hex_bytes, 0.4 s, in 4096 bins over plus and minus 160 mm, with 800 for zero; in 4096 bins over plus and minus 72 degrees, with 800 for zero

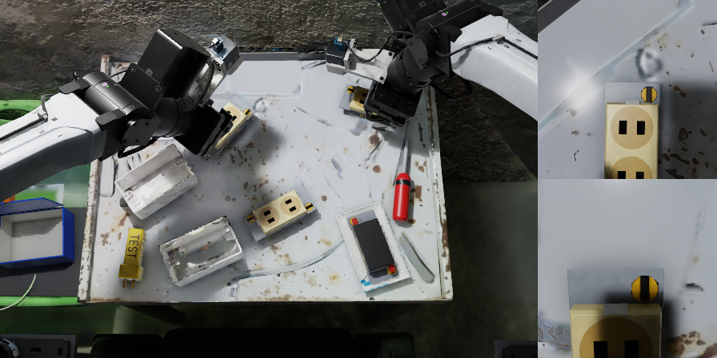R 143 821 401, -25 96 10, 35 -1 94, 62. L -110 766 352, 32 87 38, 76 0 -65, 58. Camera 1504, -3 95 31, 100 3 0

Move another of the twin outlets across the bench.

7FB7FC8458008008005BC800800800800800800616
